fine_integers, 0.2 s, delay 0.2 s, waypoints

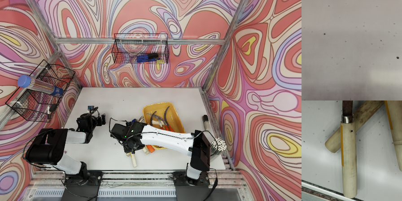R 125 21 172, 15 14 -98, 32 -94 -8, 42. L 383 307 85, 89 4 -45, 4 -100 0, 93. Camera -139 -72 883, 64 0 -77, 0 -100 0
12541,2139,17203,-29803,-4828,-2640,4243,38340,30714,8492,-26525,-562,-16372,9320

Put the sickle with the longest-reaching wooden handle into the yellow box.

12909,2746,12496,-29881,-4883,-2560,4478,38340,30717,8507,-26521,-564,-16380,9320
